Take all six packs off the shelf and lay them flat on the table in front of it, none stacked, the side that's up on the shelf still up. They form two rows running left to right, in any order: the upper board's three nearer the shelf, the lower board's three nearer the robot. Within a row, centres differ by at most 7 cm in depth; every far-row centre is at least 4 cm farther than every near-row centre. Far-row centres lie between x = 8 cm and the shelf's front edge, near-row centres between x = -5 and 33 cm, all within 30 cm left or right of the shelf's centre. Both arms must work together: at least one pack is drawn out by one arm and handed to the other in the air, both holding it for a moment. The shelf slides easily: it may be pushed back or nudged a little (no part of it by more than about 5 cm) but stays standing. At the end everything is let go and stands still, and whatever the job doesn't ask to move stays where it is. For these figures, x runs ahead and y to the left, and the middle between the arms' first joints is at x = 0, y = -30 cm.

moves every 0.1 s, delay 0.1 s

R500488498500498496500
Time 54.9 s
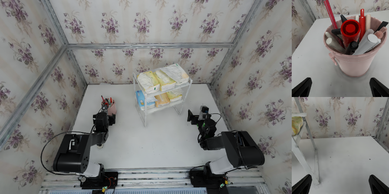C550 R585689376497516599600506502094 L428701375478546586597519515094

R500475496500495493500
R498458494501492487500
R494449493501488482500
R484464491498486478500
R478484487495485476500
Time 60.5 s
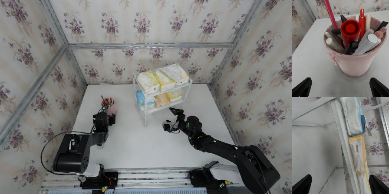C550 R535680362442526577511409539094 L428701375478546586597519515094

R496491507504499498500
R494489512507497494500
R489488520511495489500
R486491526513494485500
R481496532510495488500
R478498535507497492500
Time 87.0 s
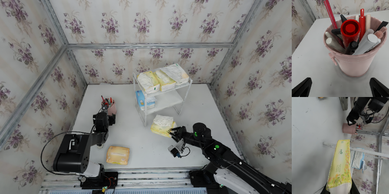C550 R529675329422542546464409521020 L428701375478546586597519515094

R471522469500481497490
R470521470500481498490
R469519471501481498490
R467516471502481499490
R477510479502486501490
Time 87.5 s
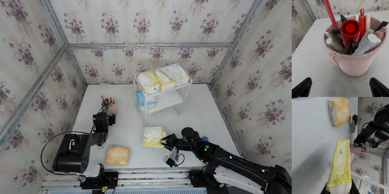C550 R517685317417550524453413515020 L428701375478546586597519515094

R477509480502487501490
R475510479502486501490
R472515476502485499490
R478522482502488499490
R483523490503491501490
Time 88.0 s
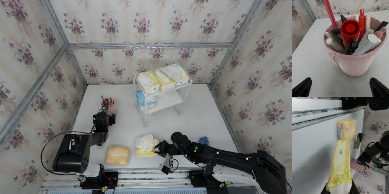C550 R508694309417555509446416509020 L428701375478546586597519515094

R488524496503494502490
R493527496503496501490
R496522496502496501490
R496517497503497502490
R499511497502498501490
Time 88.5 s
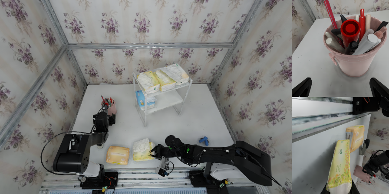C550 R504703308417556506444417505020 L428701375478546586597519515094

R502510496
R504515495501498499540
R504523496501498499540
R517521495500498498529
R528513495
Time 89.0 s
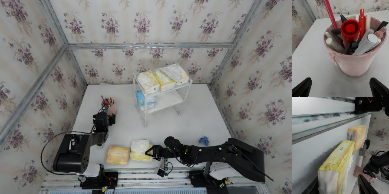C550 R504707308417556506445417504059 L428701375478546586597519515094

R535496495501500501500
R539487495500501502500
R535473493497506502500
R532466491493511500500
R528462497490517499506
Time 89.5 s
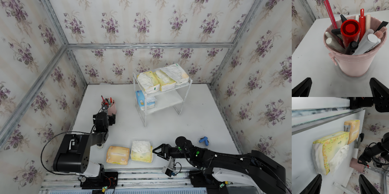C550 R514697309413547513453412503061 L428701375478546586597519515094

R526463508487522498506
R524467521486524498512
R524469528487525498509
R524469534488526499513
R522464535491526502509
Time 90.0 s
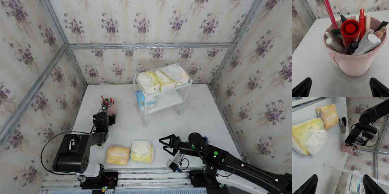C550 R521673314414540532465408520077 L428701375478546586597519515094

R521461536492526504511
R521459536493526505507
R522457538494526506507
R522459540495526506500
R523461541496526507500
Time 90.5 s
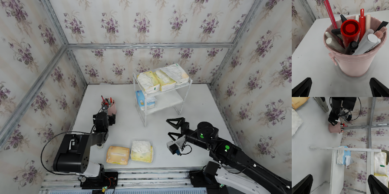C550 R527651328424533556483407532091 L428701375478546586597519515094

R523461541496525507500
R523459542497525508500
R522458543498525508500
R515471541499523507500
R509485536499519506500
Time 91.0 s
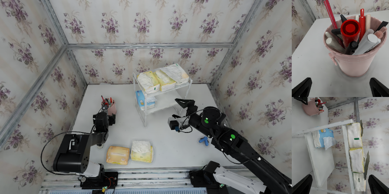C550 R534632344441526577504406535092 L428701375478546586597519515094

R505495531499515505500
R504492527501513505500
R504487521502510505500
R502488517503508505500
R501491515503506505500
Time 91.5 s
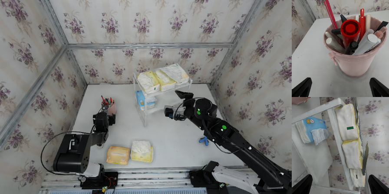C550 R534631354453527584512408536092 L428701375478546586597519515094

R500494514502505504500
R500496514502505503500
R500495513502505503500
R500494513502505504500
R500493512502504504500
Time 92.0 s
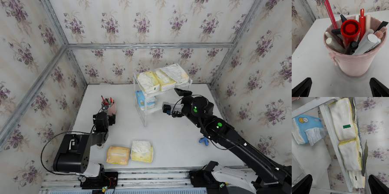C550 R533631358457526586516408535092 L428701375478546586597519515094

R500493509502504503500
R502494507502503502500
R502494505502502502500
R502495504502502502500
R502495504502502502500
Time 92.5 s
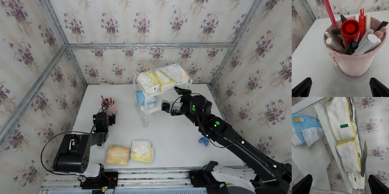C550 R533631360458525587517408535092 L428701375478546586597519515094

R502496504502502502500
R501496504
R501497503
R502498503
R501498503
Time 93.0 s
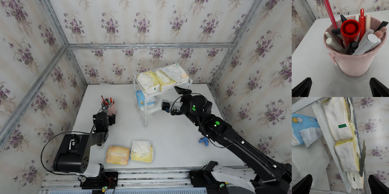C550 R533630360458524588518408534092 L428701375478546586597519515094

R501498503
R501498503
R502498503
R502498503
R501499503
R501499503
R501500502
R501500502
R501500502
R501500502
R501500502
R501500502
R501500502
R501501502
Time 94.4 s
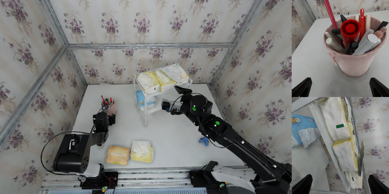C550 R533629360459522588519407533092 L428701375478546586597519515094

R501502502
R501502502
R501502501
R498503506501499496500
R496504511503499492500
R491505520505497486500
R488503525508496482500
R484499533508496486500
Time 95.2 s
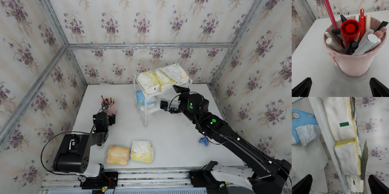C550 R532632365461524589513406531092 L428701375478546586597519515094

R482497536507496490500
R483496530505496494500
R485495526505496497500
R486494523504496499500
R489504515501497499500
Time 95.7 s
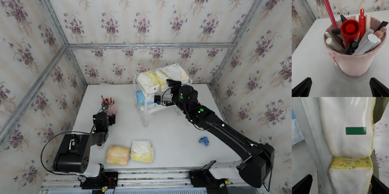C550 R527634378463525589502404528092 L428701375478546586597519515094

R492517507499497499500
R495527499497497498500
R497534497495497498500
R503530487495497497500
R509528478493496495500
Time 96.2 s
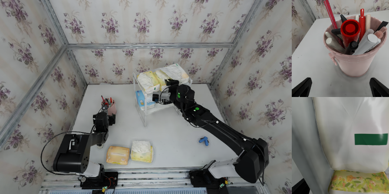C550 R525636381462521590504403525093 L428701375478546586597519515094

R516527469492495491500
R520528465491494487500
R520528467491494485500
R519528470491494484500
R513528480491495487500
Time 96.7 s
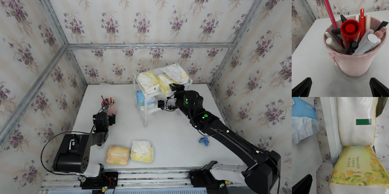C550 R531636372459523589500403525093 L428701375478546586597519515094

R507528487492496489500
R502513494493496490481
R500498498495496490481
R497489506495496490474
R493484514496496490483
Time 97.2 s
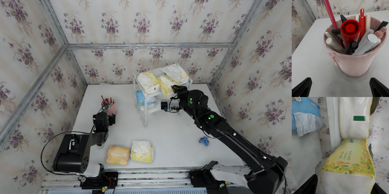C550 R533632370459526587493404525071 L428701375478546586597519515094

R494492511496497492460
R496502503497497494463
R499509496497497495478
R499508496497497496484
R499508496497497496484
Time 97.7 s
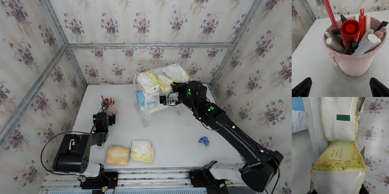C550 R532627374460529587489404526039 L428701375478546586597519515094

R499508496497497496484
R499503496497497496490
R499498496497497496490
R499499496498497497490
R498500498499498498490
R498501498
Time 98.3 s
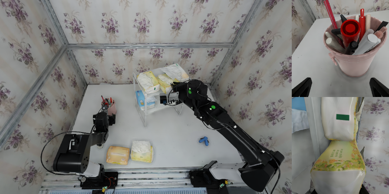C550 R532627373460531586487405528039 L428701375478546586597519515094

R498501498
R498501498
R498501498
R498501498
R498501498
R498501498
R498501498
R498501499
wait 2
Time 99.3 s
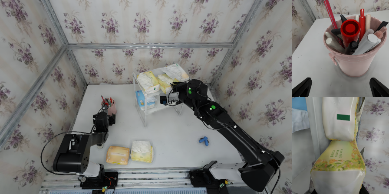C550 R532627373460531586486405527039 L428701375478546586597519515094

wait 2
R503495490 L501495495501503497500
R507490480 L501489489501506494500
R513489467 L503482481501511490500
R518489457 L504479475500514487500
R516491459 L508486476498515487500
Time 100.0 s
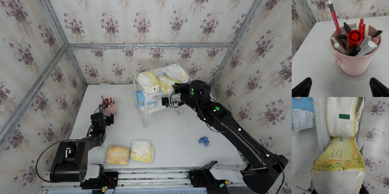C550 R534625368459533585484405529039 L427695372484543589598513512094

R516493460500499501490 L513494475495517487500
R515495462499498501490 L515499473492518486500
R516496462 L515497472492518486500
R512499460501492502490 L517489471493520483500
R508502460502487503490 L521482471493523481500
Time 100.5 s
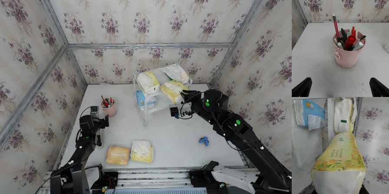C550 R540620352455531584483405527039 L426687363503544590600497498094

R497517470503482503490 L527479475493523479500
R486527480504479504490 L534481477493523478500
R483526491504483503490 L533490481494520482500
R479522493507482505490 L532492483493517481500
R477515492510480508490 L532488485493516480500
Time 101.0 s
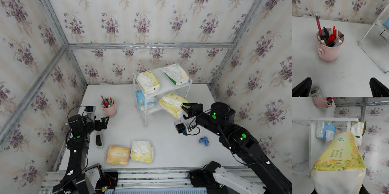C550 R539632341438533571479406525039 L432681356531546583594475479094

R482508493510484509490 L527486489494513483500
R481508491511482510490 L527485489493513482500
R478508489512480511490 L529487487490513480500
R483507491511484510490 L525489489491511482500
R481509490510482510490 L527488486490512482500
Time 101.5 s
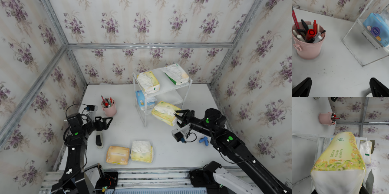C550 R532645338422527556480404519038 L440677353550544574585456470094

R479508489511481511490 L529488483488513481500
R483507491510484510490 L525488484490512484500
R481511489509482510490 L526489481488513483500
R480512488510481511490 L529490477486514482500
R485507490509485510490 L525491480489512485500
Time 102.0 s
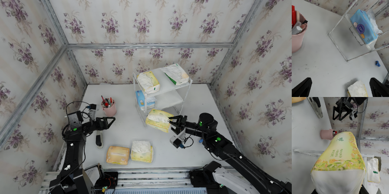C550 R524655334409519538484402512038 L447674350565543563572438468094

R484510489508483511490 L526490476488513485500
R481509487509481513490 L527490472486514484500
R485507489507485511490 L523490477489512486500
R485508486507484511490 L525491473486513486500
R484504483508482513490 L527491469484514485500
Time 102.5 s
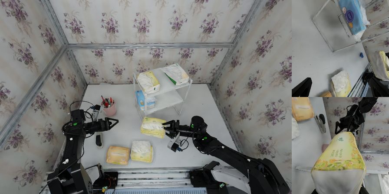C550 R518666332402512518490401508038 L455674343578542547558424471094

R484508484507482512490 L530489466481516484500
R487509484505485510490 L531488463479516484500
R494493487507491510490 L533487463477516485500
R498486489507495508490 L533486465477515486500
R501488492505498506490 L525487474483511488500
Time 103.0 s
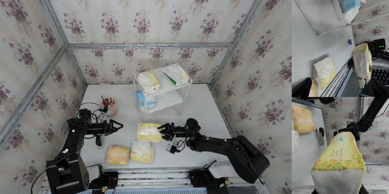C550 R512672328400502500498400504038 L465673334589540521544413479094

R501494495502499503490 L522487481485508490500
R501497496 L522487487486506491500
R501500497 L522486490486505491500
R501500498 L520487492486504491500
L514488496489502492500
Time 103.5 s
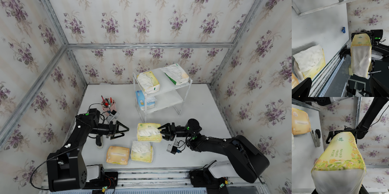C550 R512669327400499497500400500038 L474673327593537504537408488094

L512488498491501493500
L512488499492501493500
L512488499492502493500
L512488499492502494500
L512489499492502494500
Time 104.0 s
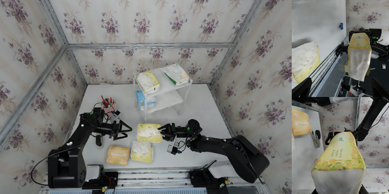C550 R512670326400499497501400501038 L478672327594535497535406494094

L509489499493501494500
L506489499494500494500
L503489500495499494500
L503489499496499495500
L503489499497499495500
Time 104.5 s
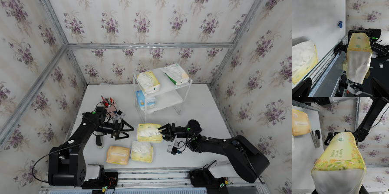C550 R512670326400499498501400502038 L480672327594534495534406497094

L503490498497499495500
L503490498497500495500
L503490497497500495500
L503489496497500495500
L503489496497500495500
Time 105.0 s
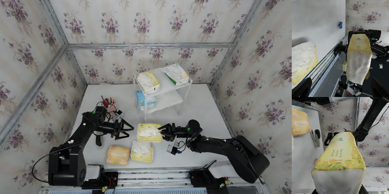C550 R512669326400499498501400501038 L480672327594534495534406498094

L503490496497500495500
L502489496497500495500
L503490496497500495500
L503489496497500495500
L503489496497500495500
L503489496497500495500
L503489496497500495500
L502490496497500495500
L502491496497500496500
L502492497498500497500
L501494497498500497500
L501494497
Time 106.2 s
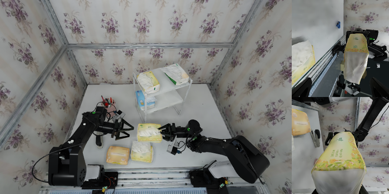C550 R512669326400499498501400501038 L480671327595531495531405499094

L501495498
L501495498
L500495498
L512495496
L523494495499499499500
L535494494499497499500
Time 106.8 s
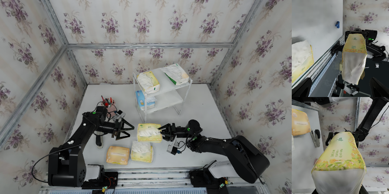C550 R512669326400499498501400501038 L482670326595531494531405499094

L538495498498495499500
L536497507498492500500
L533498515498490500500
L520499518499490500500
L510498517501491500500
